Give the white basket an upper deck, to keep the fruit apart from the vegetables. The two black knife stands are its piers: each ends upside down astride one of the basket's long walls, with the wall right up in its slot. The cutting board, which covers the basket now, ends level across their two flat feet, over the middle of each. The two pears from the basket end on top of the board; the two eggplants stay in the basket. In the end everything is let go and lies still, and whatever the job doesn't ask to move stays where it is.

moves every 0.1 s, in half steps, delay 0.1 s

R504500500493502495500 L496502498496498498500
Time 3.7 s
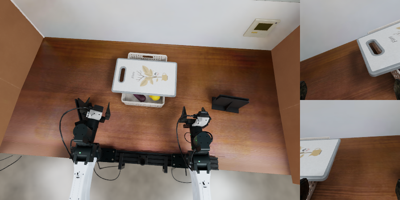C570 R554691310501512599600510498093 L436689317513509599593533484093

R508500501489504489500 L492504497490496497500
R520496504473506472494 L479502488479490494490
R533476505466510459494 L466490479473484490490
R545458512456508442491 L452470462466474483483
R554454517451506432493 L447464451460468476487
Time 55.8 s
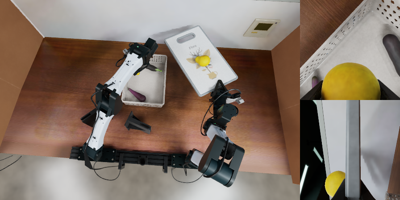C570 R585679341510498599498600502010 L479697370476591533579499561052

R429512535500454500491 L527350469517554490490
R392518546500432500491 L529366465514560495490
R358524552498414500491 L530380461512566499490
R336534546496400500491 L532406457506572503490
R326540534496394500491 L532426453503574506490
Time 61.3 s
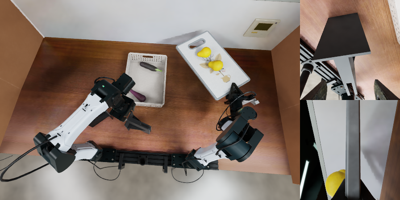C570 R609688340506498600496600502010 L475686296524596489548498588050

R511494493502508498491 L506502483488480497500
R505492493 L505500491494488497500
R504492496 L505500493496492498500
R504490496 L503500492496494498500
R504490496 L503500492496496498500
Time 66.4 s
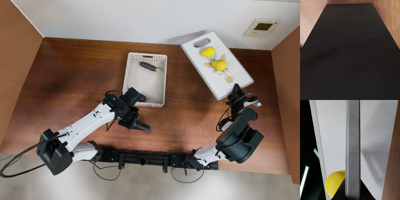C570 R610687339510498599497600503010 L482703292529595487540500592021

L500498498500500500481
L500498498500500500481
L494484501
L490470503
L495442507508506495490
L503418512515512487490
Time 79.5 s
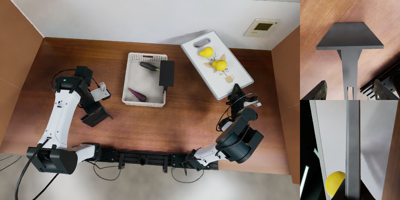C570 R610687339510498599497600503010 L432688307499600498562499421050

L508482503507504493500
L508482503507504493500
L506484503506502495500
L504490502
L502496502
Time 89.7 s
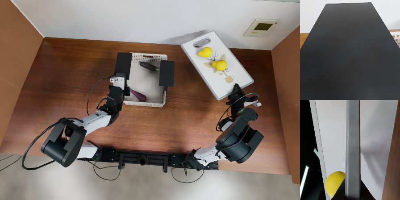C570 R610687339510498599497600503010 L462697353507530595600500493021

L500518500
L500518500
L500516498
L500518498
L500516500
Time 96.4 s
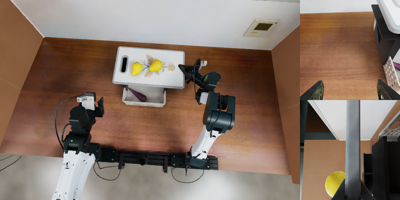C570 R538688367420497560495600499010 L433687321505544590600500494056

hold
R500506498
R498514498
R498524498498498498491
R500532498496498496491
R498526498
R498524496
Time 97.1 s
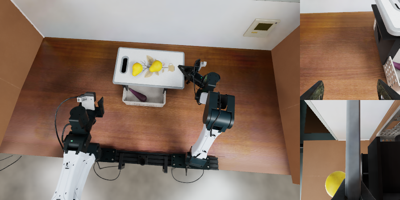C570 R538691367420498560495600498010 L433687321505544590600500494056

R498524496
R498526496502498496491
R498520496
R497518494503498494491
R497520494503498494491
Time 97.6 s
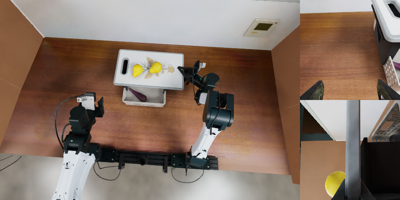C570 R538694368420499560496600498010 L433687321505544590600500494056

R497520494
R497520494
R497516494
R497512494
R497510494
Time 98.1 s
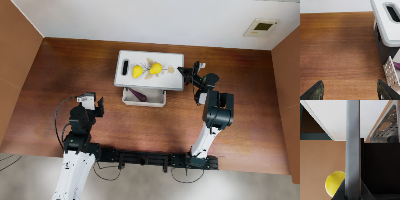C570 R538696368420499560498600499010 L433687321505544590600500494056

R497510494
R497510494
R497508494
R497508494
R497508494498498500527
R497508494498498500527
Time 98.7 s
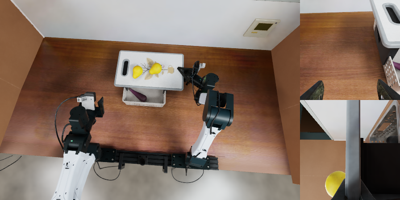C570 R538696368420499560498600499026 L433687321505544590600500494056

R500508496498500500518
R500508496
R500508496
R500508496
R509508489
R518508482
R537510466
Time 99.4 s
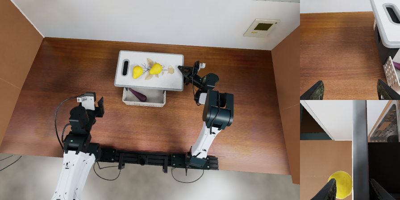C570 R538696367420499560497600498036 L433687321505544590600500494056

R552506459
R551502463
R541494466
R531490467
R529488469
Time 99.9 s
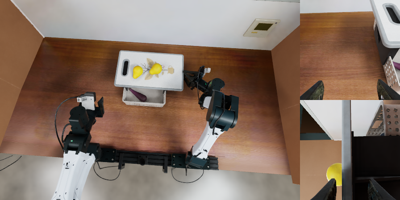C570 R547699361420500560498600497036 L433687321505544590600500494056

R528484473
R524482476
R518482480
R516484482
R516484482
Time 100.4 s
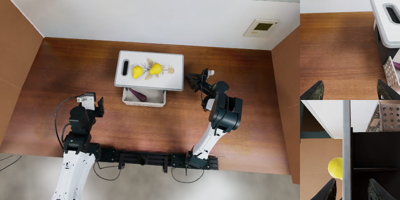C570 R550699358420500560498600498036 L433687321505544590600500494056

R520484482
R520484482
R515484485
R509484489
R505484491
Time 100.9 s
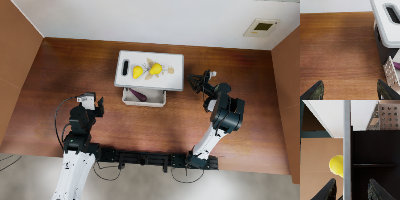C570 R553699356420499560497600497036 L433687321505544590600500494056

R507484493
R507484493
R507484493
R506486495
R504494498
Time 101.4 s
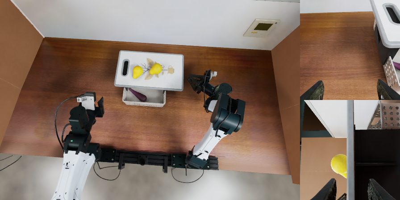C570 R553697355420499560498600498036 L433687321505544590600500494056

hold
hold
hold
hold
hold
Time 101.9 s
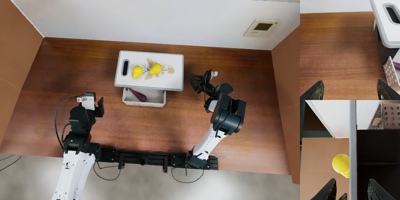C570 R553697355420499560498600498036 L433687321505544590600500494056

hold
hold
hold
hold
hold
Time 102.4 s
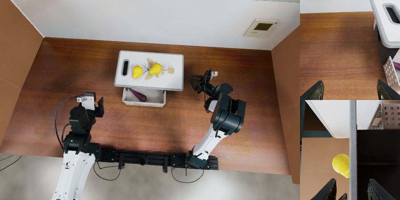C570 R553697355420499560498600498036 L433687321505544590600500494056

hold
hold
hold
hold
hold
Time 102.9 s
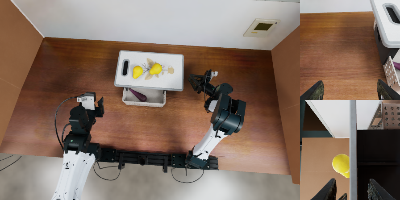C570 R553697355420499560498600498036 L433687321505544590600500494056

done
